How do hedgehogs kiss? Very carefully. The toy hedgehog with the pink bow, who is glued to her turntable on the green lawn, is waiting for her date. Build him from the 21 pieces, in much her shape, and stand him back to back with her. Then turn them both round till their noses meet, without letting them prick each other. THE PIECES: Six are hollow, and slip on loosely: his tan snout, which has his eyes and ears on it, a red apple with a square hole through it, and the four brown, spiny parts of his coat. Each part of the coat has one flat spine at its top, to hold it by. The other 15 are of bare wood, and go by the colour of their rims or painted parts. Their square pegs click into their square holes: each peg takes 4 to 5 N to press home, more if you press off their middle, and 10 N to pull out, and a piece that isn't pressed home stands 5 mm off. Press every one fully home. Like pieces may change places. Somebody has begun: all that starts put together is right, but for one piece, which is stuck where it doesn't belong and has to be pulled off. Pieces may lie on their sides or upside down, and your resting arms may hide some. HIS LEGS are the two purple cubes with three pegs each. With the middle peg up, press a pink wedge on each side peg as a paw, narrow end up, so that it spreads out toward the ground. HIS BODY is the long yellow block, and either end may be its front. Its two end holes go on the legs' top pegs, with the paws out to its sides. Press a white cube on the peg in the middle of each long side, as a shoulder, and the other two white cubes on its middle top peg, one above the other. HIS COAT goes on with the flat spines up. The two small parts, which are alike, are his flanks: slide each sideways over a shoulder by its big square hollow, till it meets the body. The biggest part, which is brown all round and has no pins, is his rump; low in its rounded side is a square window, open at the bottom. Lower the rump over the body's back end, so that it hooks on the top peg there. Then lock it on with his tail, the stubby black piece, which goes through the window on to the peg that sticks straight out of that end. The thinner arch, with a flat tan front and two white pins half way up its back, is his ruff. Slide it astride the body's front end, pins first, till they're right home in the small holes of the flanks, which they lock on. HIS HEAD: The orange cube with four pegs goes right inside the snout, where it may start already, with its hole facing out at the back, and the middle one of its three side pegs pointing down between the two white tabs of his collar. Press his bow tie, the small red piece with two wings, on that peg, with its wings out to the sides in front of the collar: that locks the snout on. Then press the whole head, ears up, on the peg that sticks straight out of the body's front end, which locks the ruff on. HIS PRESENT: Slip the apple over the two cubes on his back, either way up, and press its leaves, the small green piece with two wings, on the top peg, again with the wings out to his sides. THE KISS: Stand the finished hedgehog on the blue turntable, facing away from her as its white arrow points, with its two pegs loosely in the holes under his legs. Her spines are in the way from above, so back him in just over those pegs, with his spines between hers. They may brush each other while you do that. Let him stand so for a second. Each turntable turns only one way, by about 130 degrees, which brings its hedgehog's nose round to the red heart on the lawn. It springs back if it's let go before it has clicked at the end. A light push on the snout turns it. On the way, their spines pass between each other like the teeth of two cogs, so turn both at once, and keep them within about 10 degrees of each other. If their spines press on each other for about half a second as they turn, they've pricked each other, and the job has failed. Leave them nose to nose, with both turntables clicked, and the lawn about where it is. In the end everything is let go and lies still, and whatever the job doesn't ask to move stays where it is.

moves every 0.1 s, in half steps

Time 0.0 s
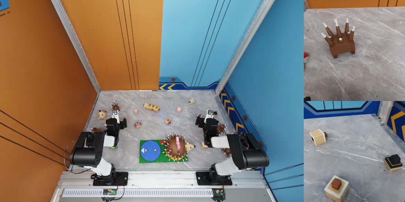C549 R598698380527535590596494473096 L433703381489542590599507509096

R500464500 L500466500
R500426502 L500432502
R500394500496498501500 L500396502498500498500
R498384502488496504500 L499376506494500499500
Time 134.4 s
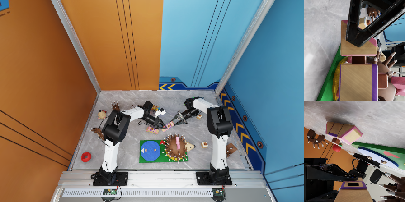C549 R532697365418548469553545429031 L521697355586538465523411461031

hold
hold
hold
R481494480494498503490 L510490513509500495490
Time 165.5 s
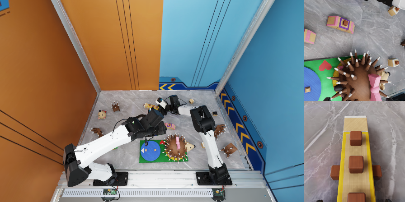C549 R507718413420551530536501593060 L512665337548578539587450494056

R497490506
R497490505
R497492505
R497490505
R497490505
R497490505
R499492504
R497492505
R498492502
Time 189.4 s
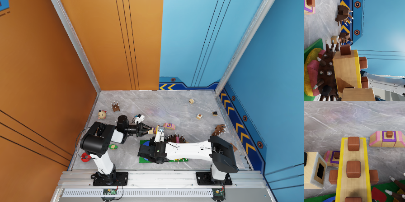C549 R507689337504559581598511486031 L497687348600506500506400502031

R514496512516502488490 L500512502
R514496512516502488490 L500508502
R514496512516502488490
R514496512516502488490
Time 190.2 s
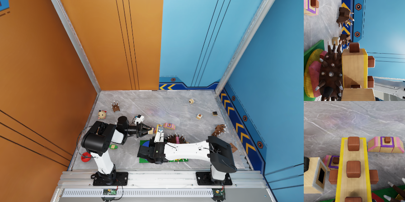C549 R508688338507555583599509486031 L497688348600506502506400504031

R510498503505502493490
R508500503505502493490
R508500503505500493490
R506500503505500495490
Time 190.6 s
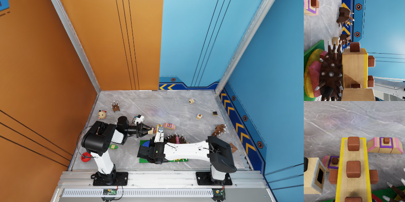C549 R508688339507554584599508486031 L497688348600506502506400504031

R506498503505500495490
R506498503
R506498503
R506498503
R506498503
R506500501
R506502501
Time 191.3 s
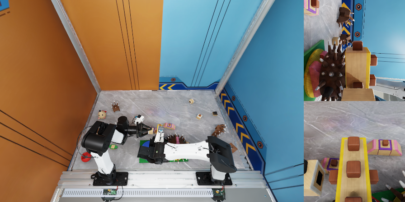C549 R509688339508553585599507486031 L497688348600506502506400504031

R504502499
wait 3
L506500499
L512500500
L516500500
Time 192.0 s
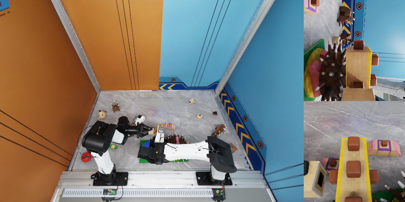C549 R509688339508552585599507486031 L498689347600506502506400505031

L510498503
L505494505
L501494508
L499494506
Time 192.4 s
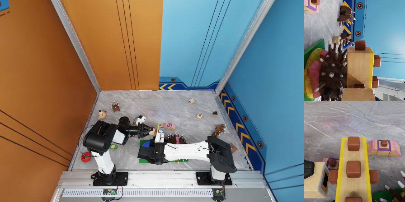C549 R509688339508552585599507486031 L499689347600506502506400505031

L499494506
L501494506
L501494506
L501494506
L501494504
L501494504
L501494504
L501494504
L501494504
L501494504
L501496504
L501494504
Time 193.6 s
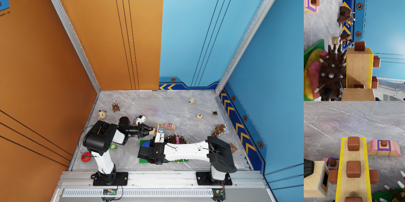C549 R509688339508552585599506486031 L499689348600506502506400505031

L501496504
L501496504
L501496504
L501496504
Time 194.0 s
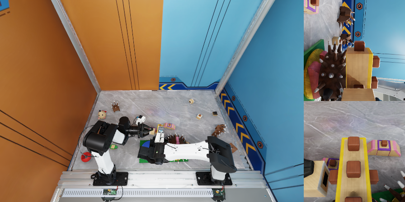C549 R509688339508552585599506486031 L499689348600506502506400505031

L501496504
L501496504
L501496504
L501496504
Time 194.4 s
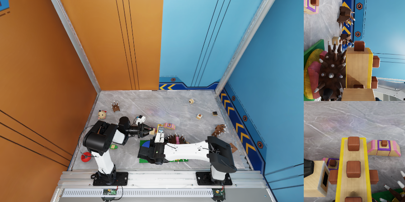C549 R509688339508552585599506486031 L499689348600506502506400505031

L501496504
L501496504
L503496506
L505494505
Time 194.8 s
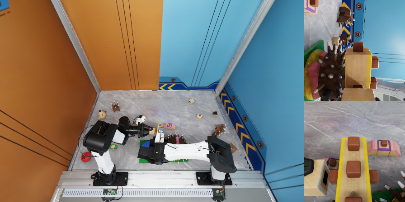C549 R509688339508552585599506486031 L499689348600506502506400505031

L505496505
L504498501
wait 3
R494498501501500504490
R488498504501500510490
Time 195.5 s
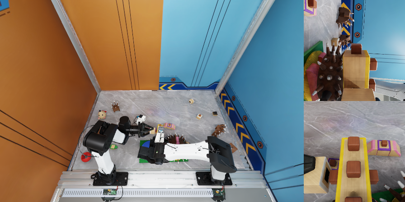C549 R509688339508552585599507486031 L500688348600506502506400504031

R484496504502502512490
R482496504502500512490
R482494504502500512490
R484496504501500510490
R484496504501500510490
R484496504501500510490
R484496502501500510490
R484496502501500510490
R484496502501500510490
R484496502501500510490
R484496502501500510490
R484496502501500510490
R486496502499500510490
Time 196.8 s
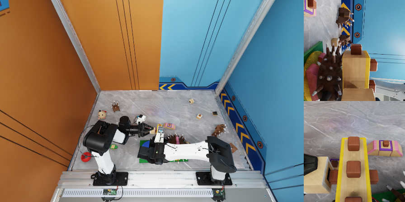C549 R508688339508552585599508486031 L500688349600506503506400504031

R486496502499500510490
R486496502499500510490
R486496502499500510490
R486496500499500510490
R486496500499500510490
R490496499501500506490 L502498500504510512490
R494498501 L502496502505518524490
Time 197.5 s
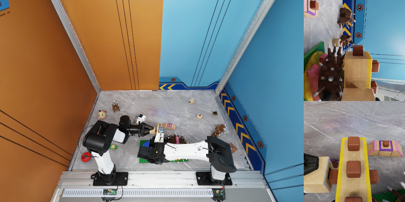C549 R509688340508551586599508486031 L500688350600508501508400504031

R492492503503500506490 L501500494502524530490
R490490501503500508490 L499512480496526531490
R490488501501500508490 L497532460487522526490
R490484501503500510490 L493542450481516521490
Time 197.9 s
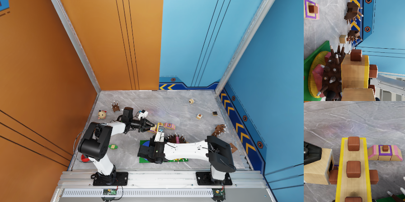C549 R509687341509549587598509485031 L501686352598519493519402499031

R490482503503500510490 L493544446480512517490
R493478505505502509490 L495540448480508513490
R491476505507502509490 L498528458484502500490
R491474507509502509490 L501522462485496492490
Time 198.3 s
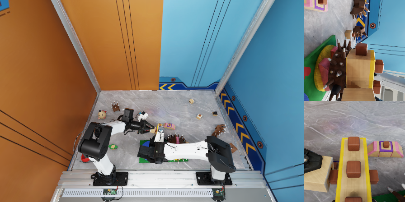C549 R508689340508552585599509486031 L501689349597521491521402501031

R491476505507502509490 L501516466488492487490
R493472505509502509490 L503504477492488485490
R493470507509502509490 L505494489496488484490
R495474507507502507490 L507490495500488486490
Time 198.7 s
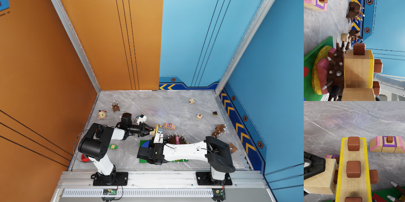C549 R507690339506553584599509487031 L500691348599514498515401504031

R499478508507502505490 L508486499503492490490
R501482504505502503490 L507482505505494493490
R501484504 L505484503505496495490
R498488500 L504490499
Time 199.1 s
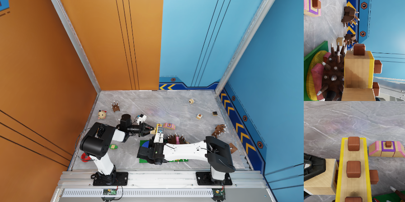C549 R507689340507550586599510486031 L501689349599511501511401502031

R498492498 L504496497
R497496496495500505490 L503498495
R497496494495498505490 L501500494
R495496495495498505490 L501500494
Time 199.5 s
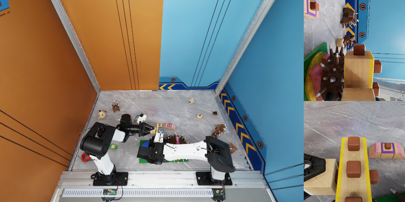C549 R508688340508549587599510486031 L501688349599511502511401501031

R495496495495498505490 L501500494
R497496494495498505490 L501500494
R497496494495498505490 L501500494
R495496495495498505490 L501500494
R495496495495498505490 L501500494
R497496492494498503490 L501500494
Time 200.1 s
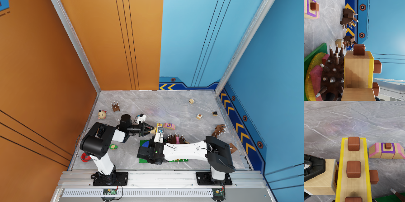C549 R508688340507549587599510486031 L501688349599511502511401501031

R497496494494498503490 L501500494
R497496494494498503490 L501500494
R497496494494498503490 L501500494
R468486490494496519490 L513500488500508500490
R442476488496492533490 L522500481500510500490
